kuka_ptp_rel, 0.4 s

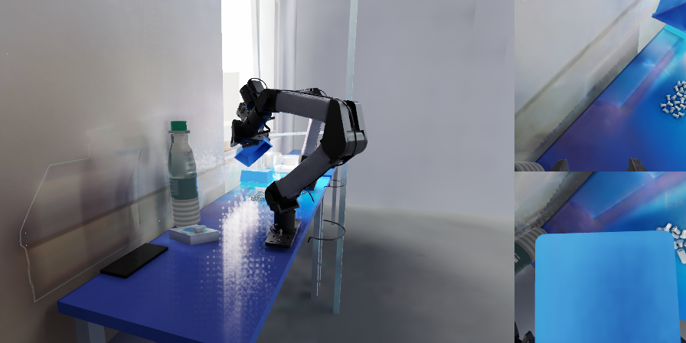R joints 18 77 72 -66 -36 60, 231 -123 212, 4 65 -76, -58 -61 -54, 78. L joints -33 39 50 -46 8 16, 194 164 251, 61 -54 -57, -74 -66 -16, 42. Camera -152 1117 350, 27 -94 -19, -96 -28 0

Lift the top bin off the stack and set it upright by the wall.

R: PTP_REL {A1 2.21, A2 1.98, A3 -0.61, A4 5.42, A5 -8.94, A6 10.14}
R: GRIP(36.4)
L: PTP_REL {A1 -15.34, A2 -4.72, A3 -8.94, A4 11.38, A5 -7.70, A6 -0.27}
